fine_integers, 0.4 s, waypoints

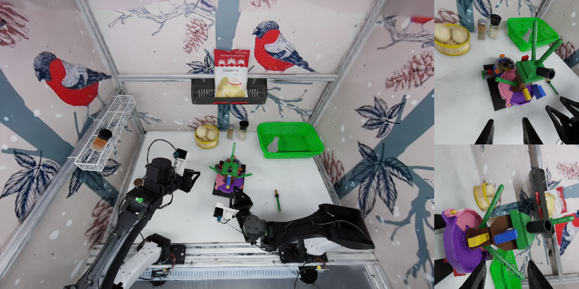R 200 -8 197, 96 27 -4, 11 -25 96, 45. L 238 157 291, 64 -58 -51, -50 -81 30, 29. Camera -127 74 901, 65 -1 -76, -1 -100 1
20019,-811,19679,13247,13338,15712,4474,23772,15700,29097,23143,-4521,11507,2873

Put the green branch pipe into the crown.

20860,-6189,18274,17291,11652,15179,4376,23773,15703,29086,23139,-4513,11488,2788
